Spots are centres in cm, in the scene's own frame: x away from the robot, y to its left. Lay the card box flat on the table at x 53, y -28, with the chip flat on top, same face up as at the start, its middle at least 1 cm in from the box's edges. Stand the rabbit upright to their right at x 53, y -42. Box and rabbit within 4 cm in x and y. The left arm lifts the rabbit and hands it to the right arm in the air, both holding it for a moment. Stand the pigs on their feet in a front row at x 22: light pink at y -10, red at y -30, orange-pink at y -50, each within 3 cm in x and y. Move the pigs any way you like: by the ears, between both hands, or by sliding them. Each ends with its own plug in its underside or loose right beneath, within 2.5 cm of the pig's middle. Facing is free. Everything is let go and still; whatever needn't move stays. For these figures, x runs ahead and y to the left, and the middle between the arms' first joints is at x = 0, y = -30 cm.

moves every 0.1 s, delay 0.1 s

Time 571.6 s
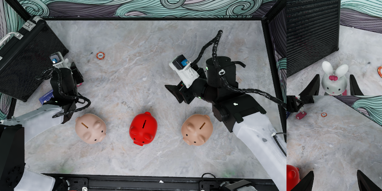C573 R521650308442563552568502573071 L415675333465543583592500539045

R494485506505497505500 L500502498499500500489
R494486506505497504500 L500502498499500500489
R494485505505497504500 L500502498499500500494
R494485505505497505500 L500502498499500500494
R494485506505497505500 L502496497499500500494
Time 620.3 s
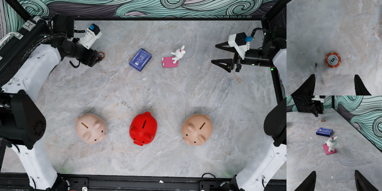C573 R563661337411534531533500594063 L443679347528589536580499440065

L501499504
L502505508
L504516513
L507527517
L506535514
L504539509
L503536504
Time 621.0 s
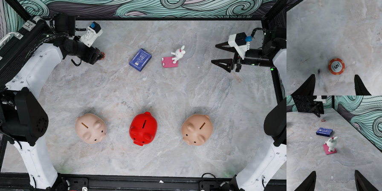C573 R563661337411534531533500594063 L443683351528588538580500440065

L502532503
L502532501
L502536498
L502535496496499500500
L502531495496499500500
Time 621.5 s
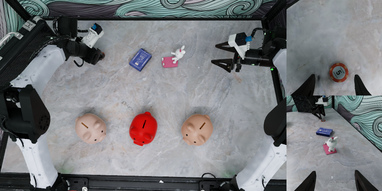C573 R563661337411534531533500594063 L443686353529587541580501440065

L502526495496499500500
L502524496496499500500
L502524495496499500500
L502524495496499500500
L502524495496499500500
L502524495496499500500
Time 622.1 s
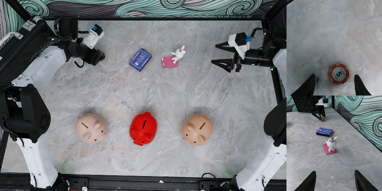C573 R563661337411534531533500594063 L443687353529587541580502440065

L502524494496499500500
L501522494496499500500
L502518496496499500500
L502516497497499500500
L502515497497499500500
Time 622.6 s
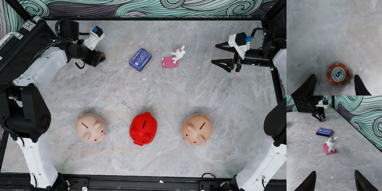C573 R563661337411534531533500594063 L443689353529587540580501440065

L502514498
L502514498
L502514498
L502514498
L502514498
L501512498
L501510498
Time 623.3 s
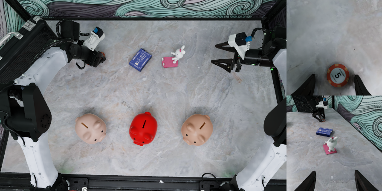C573 R563661337411534531533500594063 L443690353529587540581500441065

L500510497
L500510497
L500510496
L500510496
L500510497
L499513496
L499516495
L499516494
L498516493497500502500
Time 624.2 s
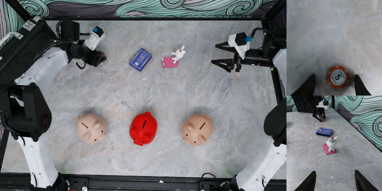C573 R563661337411534531533500594063 L444690353530586541581500441065

L498516492496500502500
L497516491496500502500
L497516491496500503500
L497516491496500503500
L496516491495500503500
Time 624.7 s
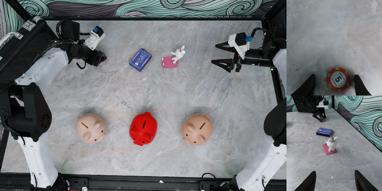C573 R563661337411534531533500594063 L444690354530586542581500441065

L496516491495500503500
L496516491495500503500
L496516491495500503500
L497516491495500503495
L496516491495500503495
L496516491496500503494
L495516492496499503494
L494516492496499503494
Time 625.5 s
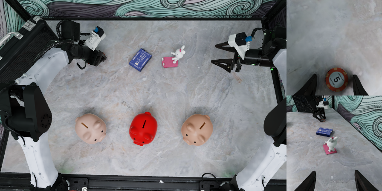C573 R563661337411534531533500594063 L445690354531586541580499440058

L494515492496499503494
L493515493496499504494
L493515493496499504494
L492515493496499504494
L491515493496498505494
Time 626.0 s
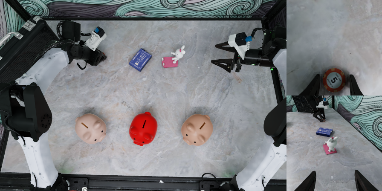C573 R563661337411534531533500594063 L446690353533585540580498440046

L491515494496498505494
L490515494496498505494
L489515494496498505494
L489515494496498505494
L489515494496498505494
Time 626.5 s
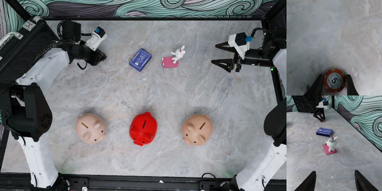C573 R563661337411534531533500594063 L447690353534585540579497439038

L489515494496498505495
L490515494496498505495
L490508494496498505507
L490502495496498505500
L491483495496498505500
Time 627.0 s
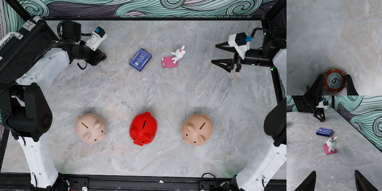C573 R563661337411534531533500594063 L446690353534585540579497439038

L493463496497498505500
L508452498498498504500
L523445499500498503500
L549453495501497502500
L567464491500496501500
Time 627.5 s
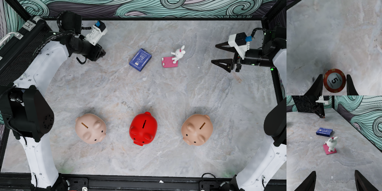C573 R563661337411534531533500594063 L450681353529588538580499440038

L575473489500494501500
L574474493501492501500
L562482497501491501500
L551489498500490501500
L532504499499490501500
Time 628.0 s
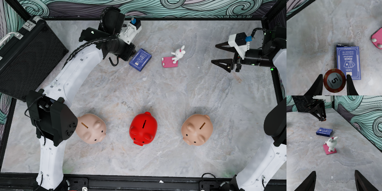C573 R563661337411534531533500594063 L488673347530588538580499439038

L517514501500491502500
L501520503500492502500
L495521506502494501500
L494517508503496501500
L496511509504497500500
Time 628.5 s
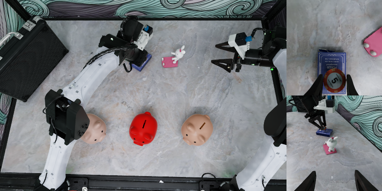C573 R563661337411534531533500594063 L492682344526590535583498444038

L498501512506497499500
L498499511506497499500
L497497510505498499500
L496495508504498500500
L495494507503498500500
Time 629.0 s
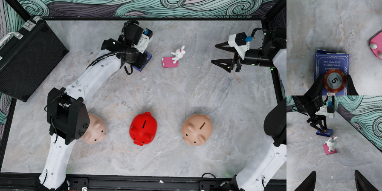C573 R563661337411534531533500594063 L493686345527589537583498444038

L495494506503498500500
L495495506503498501500
L495495506503498501500
L495495505503498501500
L495495505503498501500
L495495505503498501500
L494495505503498501500
L494495505502498501500
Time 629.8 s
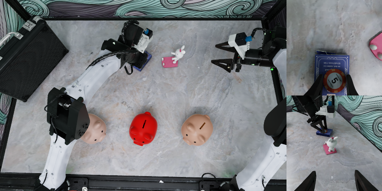C573 R563661337411534531533500594063 L493686346527589537583498444038

L494494504502498501500
L494494504
L494494504
L494494504502498501518
L494494504502498501518
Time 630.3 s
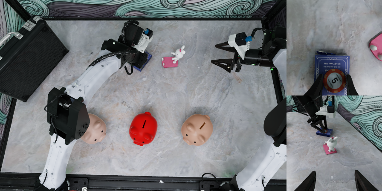C573 R563661337411534531533500594063 L493686346527589538583498444041

L494495503501498501512
L495495501
L495495501
L495495501
L495488501
L495480500
L493458497
L491436495
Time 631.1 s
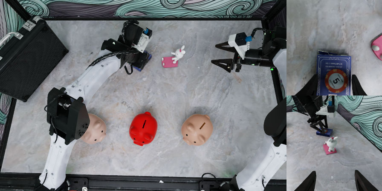C573 R563661337411534531533500594063 L492685346525589537584499445056

L486420485503499499500
L480413474503499499500
L476419467
L477425470503499499500
L481446478503499499500
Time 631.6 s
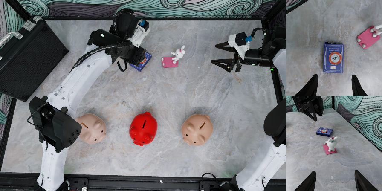C573 R563661337411534531533500594063 L489664339525589538584499445056

L484464483
L487478489
L489482494
L491479497
L491478499503499499500
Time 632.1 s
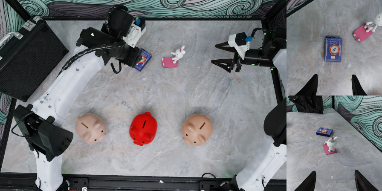C573 R563661337411534531533500594063 L486658334525590537584499445056

L492478499503499499500
L492477499504499499500
L492477500504499499500
L492477500504499499500
L493477500504499499500
L492477500504499499500
L492477500504499499500
L493476500504499499500
L493477500504499499500
L493476501504499499500
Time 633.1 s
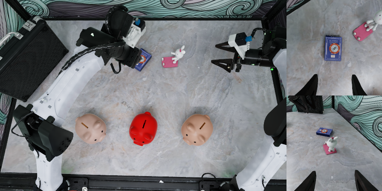C573 R563661337411534531533500594063 L486658334524590536584499445056

L493476501504499498500
L493476501505499498500
L493476502505499498500
L493476502505499498500
L494475502505499498500
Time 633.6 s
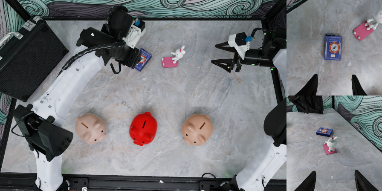C573 R563661337411534531533500594063 L485659334524590536584499445056

L494475502505499498500
L494475502505499498500
L494475502505499498500
L494475502505499498500
L494476502505499498500
L495479501504499499500
L498487501
L500496500
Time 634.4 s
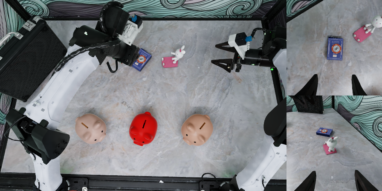C573 R563661337411534531533500594063 L484653334526588539584500446056

hold
hold
hold
hold
hold
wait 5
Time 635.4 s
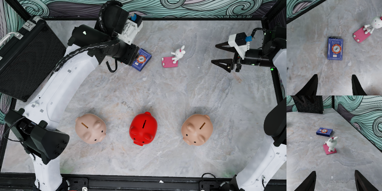C573 R563661337411534531533500594063 L484652334526588540584500446056

hold
hold
hold
hold
hold
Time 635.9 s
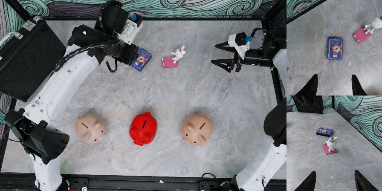C573 R563661337411534531533500594063 L484652334525588540584500446056

done
